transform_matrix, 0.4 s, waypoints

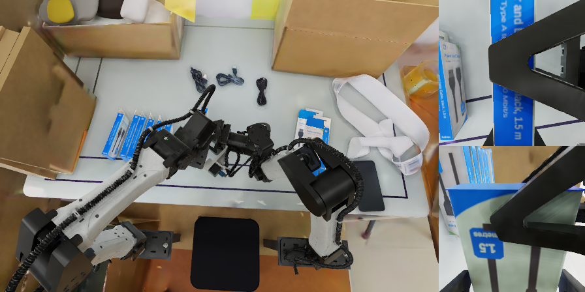R 320 91 124, 21 98 -2, 2 2 100, 76. L 263 110 129, 34 -1 -94, -23 -97 -7, 22. Camera 45 20 817, 33 1 -94, 5 -100 0
right matrix: -0.977 0.024 0.214 0.320 0.214 0.017 0.977 0.091 0.019 1.000 -0.022 0.124; gripper: 0.076
left matrix: 0.913 -0.233 0.335 0.263 -0.244 -0.970 -0.009 0.110 0.327 -0.074 -0.942 0.129; gripper: 0.022

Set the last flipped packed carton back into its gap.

right matrix: -0.977 0.015 0.214 0.320 0.214 0.009 0.977 0.091 0.012 1.000 -0.012 0.125; gripper: 0.094
left matrix: 0.912 -0.231 0.340 0.263 -0.244 -0.970 -0.006 0.111 0.331 -0.078 -0.940 0.130; gripper: 0.020
